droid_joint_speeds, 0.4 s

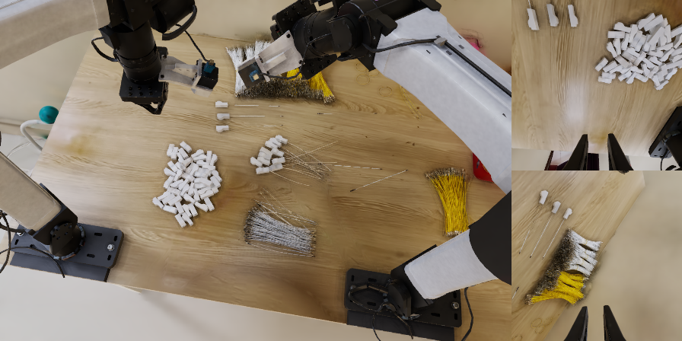R joints 37 92 83 -41 -6 -99, 336 -32 229, 45 48 -75, 50 56 66, 17. L joints -30 94 81 -80 -1 50, 242 174 147, -4 3 -100, -99 -17 3, 20. Camera -102 -63 704, 40 6 -91, 16 -99 0

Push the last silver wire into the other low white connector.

[0.00, 0.00, 0.00, 0.00, 0.00, 0.00, 0.82, -0.01, -0.01, -0.01, 0.01, -0.01, -0.01, 0.78]
